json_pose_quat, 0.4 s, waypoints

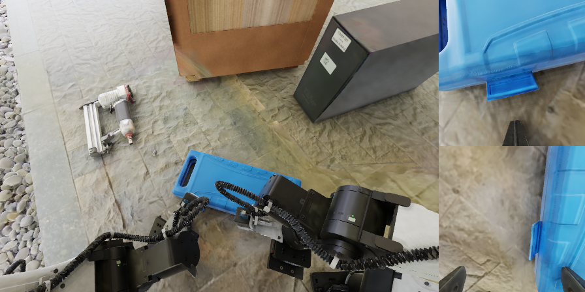R 104 -134 66, 2 14 -99, 95 -30 -3, 91. L 149 69 14, 56 -33 -76, -52 -85 -1, 0. Camera 56 0 566, 49 -2 -87, -2 -100 1
{"right": {"position": [0.104, -0.134, 0.066], "rotation": [0.051, -0.805, -0.590, -0.047], "gripper": 0.091}, "left": {"position": [0.149, 0.069, 0.014], "rotation": [0.088, 0.903, -0.255, 0.333], "gripper": 0.000}}

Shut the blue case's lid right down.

{"right": {"position": [0.110, -0.119, 0.073], "rotation": [0.061, -0.809, -0.580, -0.079], "gripper": 0.092}, "left": {"position": [0.150, 0.068, 0.015], "rotation": [0.089, 0.903, -0.253, 0.334]}}
